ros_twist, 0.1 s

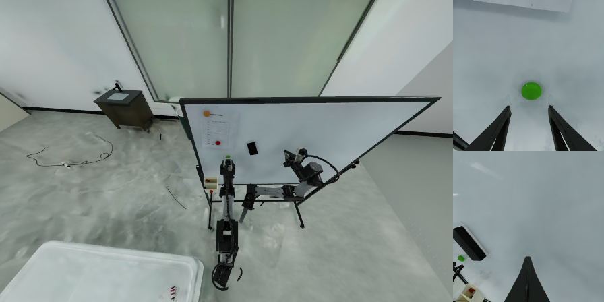R -102 -423 1409, 71 -70 9, -69 -71 -17, 0. L 237 -272 1281, 45 -89 -2, -89 -45 -1, 58. Camera 9 206 2046, 28 -57 -77, -90 -44 0

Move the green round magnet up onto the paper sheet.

right_twist: {linear: {x: 0.000, y: 0.000, z: 0.000}, angular: {x: 0.00, y: 0.00, z: 0.00}}
right_gripper: {position: 0.000}
left_twist: {linear: {x: -0.002, y: 0.001, z: -0.007}, angular: {x: 0.00, y: 0.00, z: 0.00}}
left_gripper: {position: 0.058}
